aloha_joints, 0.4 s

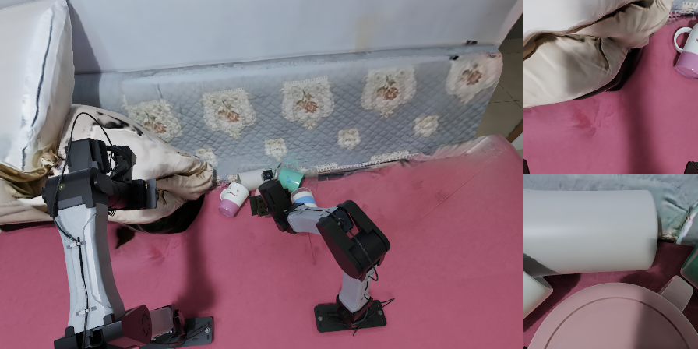R joints 32 104 50 12 12 17, 401 -43 83, 72 20 -66, 19 -98 -9, 92. L joints 12 79 101 -86 6 11, 277 288 353, 46 -2 -89, -1 -100 1, 92. Camera -103 -8 952, 57 -3 -82, -9 -100 -3
[0.206, 1.376, 1.766, -1.501, 0.110, 0.187, 1.00, 0.558, 1.812, 0.864, 0.203, 0.212, 0.304, 1.00]

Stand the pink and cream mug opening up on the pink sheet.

[0.206, 1.376, 1.766, -1.501, 0.110, 0.187, 1.00, 0.553, 1.814, 0.870, 0.202, 0.198, 0.295, 1.00]
